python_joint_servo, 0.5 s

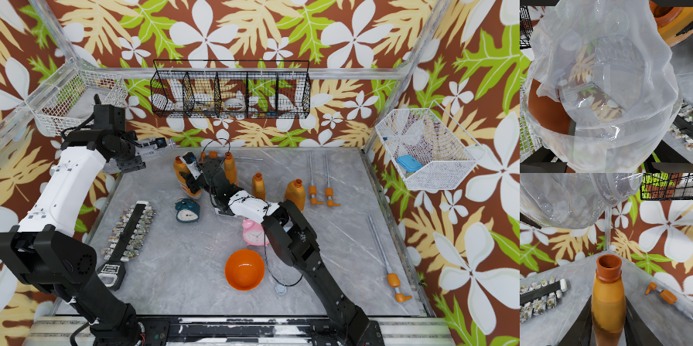R joints 45 142 112 22 -9 -2, 485 213 160, 58 80 -16, 81 -59 0, 35. L joints 2 104 109 -57 -10 75, 471 347 263, 60 19 -78, -73 -27 -63, 73. Camera -44 -58 800, 63 0 -78, 0 -100 0
right.servo_j([0.780, 2.477, 1.949, 0.379, -0.153, -0.040])
right.gripper.move(0.035)
left.servo_j([0.030, 1.812, 1.901, -0.989, -0.177, 1.311])
left.gripper.move(0.073)

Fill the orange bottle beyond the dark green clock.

right.servo_j([0.778, 2.466, 1.947, 0.367, -0.153, -0.042])
right.gripper.move(0.015)
left.servo_j([0.004, 1.844, 1.943, -1.105, -0.263, 1.308])
left.gripper.move(0.061)
